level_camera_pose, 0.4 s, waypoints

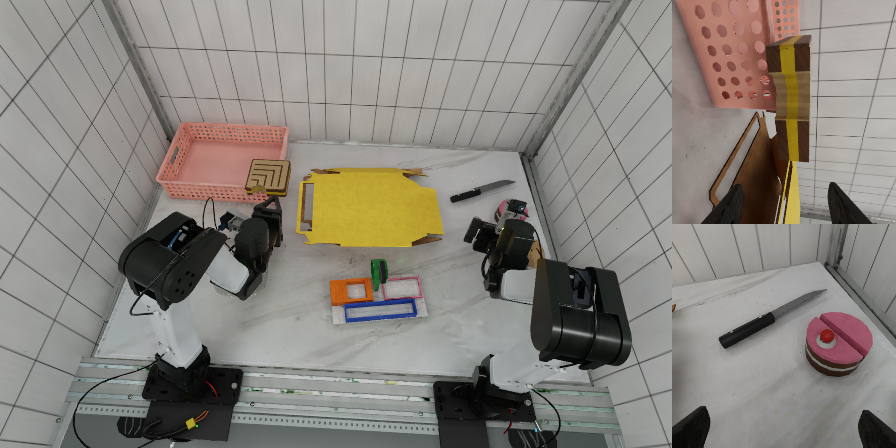R 403 771 517, 25 43 87, 95 6 -30, 92. L -150 757 565, 13 18 97, 8 -98 17, 60. Camera 856, 1 83 56, 100 -1 0
R601693379525543587595506470092 L463689391513518597508402517060

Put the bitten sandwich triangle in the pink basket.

L463686395514512598502401512060
